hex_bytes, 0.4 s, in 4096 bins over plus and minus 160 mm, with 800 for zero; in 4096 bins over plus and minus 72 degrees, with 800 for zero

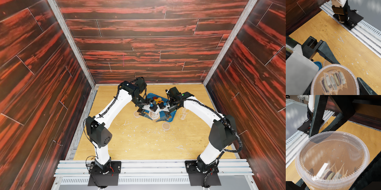R 70 655 363, -86 41 -30, -38 -12 92, 65. L 59 606 350, 70 65 -30, -57 26 -78, 66. Camera 881, -1 77 64, 100 1 0

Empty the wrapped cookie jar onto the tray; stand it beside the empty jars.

8027F67FF7FF7F97FD75E7FD7F97FC80D7FE7FCB90
